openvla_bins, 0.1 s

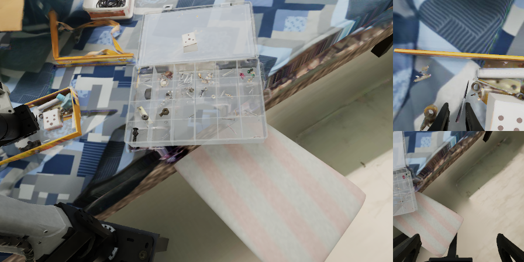R 330 -71 251, 18 -8 98, 97 16 -17, 93. L -419 -13 642, -12 -3 99, 90 -43 10, 22. Camera 559, -10 -40 -91

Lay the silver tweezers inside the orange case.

128 128 128 128 128 128 255 126 124 124 130 126 129 50
